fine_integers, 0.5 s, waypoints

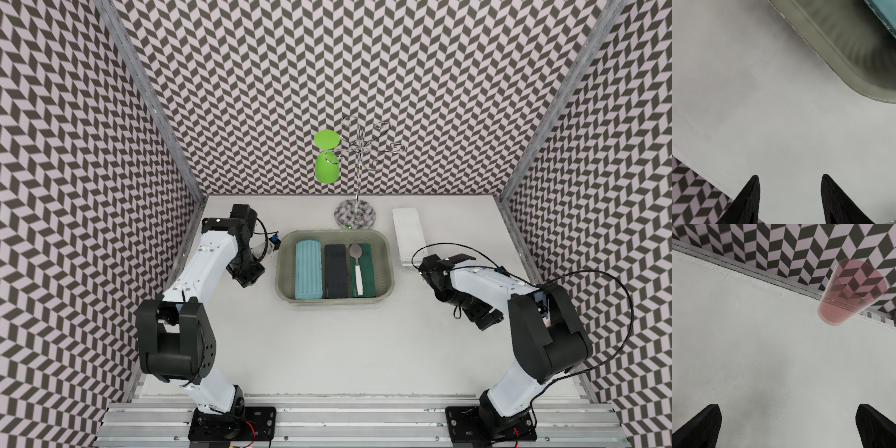R 262 -349 93, 9 -79 -60, -95 -25 19, 92. L 327 303 128, 12 9 -99, -69 -71 -15, 42. Camera -117 57 897, 63 0 -77, 0 -100 0
26215,-34906,9331,19191,-13320,7664,9248,32681,30268,12845,-27854,11356,-1230,4175

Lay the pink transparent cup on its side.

22758,-44781,8687,14608,-16015,8523,9260,32681,30268,12846,-27855,11356,-1229,4146
